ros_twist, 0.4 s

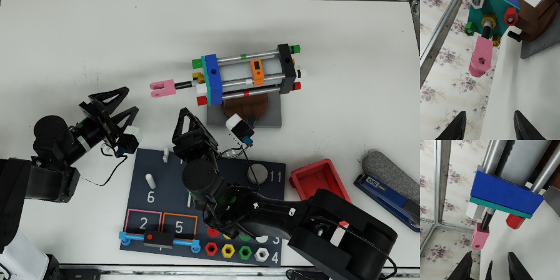R 328 15 156, 96 23 -14, -4 -39 -92, 38. L 377 150 126, 71 -70 -9, -35 -24 -90, 52. Camera -23 -23 990, 34 0 -94, 1 -100 1

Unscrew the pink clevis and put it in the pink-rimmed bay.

right_twist: {linear: {x: 0.019, y: 0.046, z: -0.029}, angular: {x: 0.55, y: -0.09, z: -0.32}}
right_gripper: {position: 0.037}
left_twist: {linear: {x: 0.034, y: -0.007, z: 0.008}, angular: {x: 0.14, y: -0.43, z: -0.58}}
left_gripper: {position: 0.052}
